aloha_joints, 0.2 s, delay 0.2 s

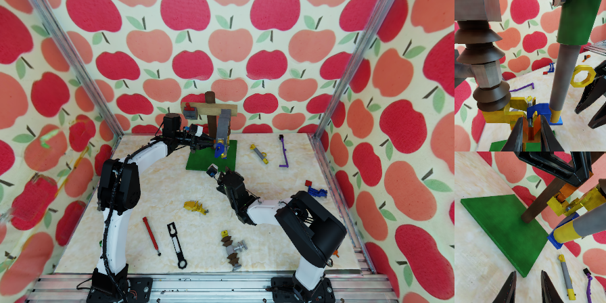R joints 42 103 45 39 24 -32, 399 -45 124, 92 26 -30, 39 -69 61, 28. L joints -15 135 110 1 78 43, 488 6 213, -7 -99 -8, -94 10 -34, 19. Camera -59 -56 798, 65 0 -76, 0 -100 0
[-0.267, 2.363, 1.916, 0.017, 1.367, 0.751, 0.20, 0.725, 1.795, 0.779, 0.680, 0.414, -0.551, 0.29]

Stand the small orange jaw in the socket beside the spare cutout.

[-0.262, 2.379, 1.917, 0.046, 1.372, 0.745, 0.00, 0.725, 1.795, 0.779, 0.680, 0.414, -0.551, 0.29]
